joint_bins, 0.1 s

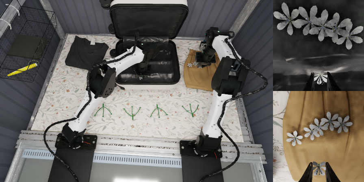R joints -4 131 114 -68 1 -4, 465 -343 73, 9 -1 -100, 0 -100 1, 22. L joints -39 142 126 -73 -4 -38, 382 5 44, 6 3 -100, -1 -100 -3, 22. Camera -144 1 862, 47 2 -88, 6 -100 0

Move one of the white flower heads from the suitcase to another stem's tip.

131 121 125 125 128 131 52 128 128 128 128 128 128 50
